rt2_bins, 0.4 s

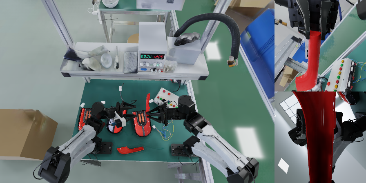R 123 -26 276, 1 98 -20, -51 -17 -85, 18. L 154 50 238, 10 -99 2, -58 -8 -81, 55. Camera -147 31 971, 50 1 -86, 2 -100 1

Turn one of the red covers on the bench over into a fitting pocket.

0 128 128 129 129 127 128 222 129 117 129 127 125 128 107
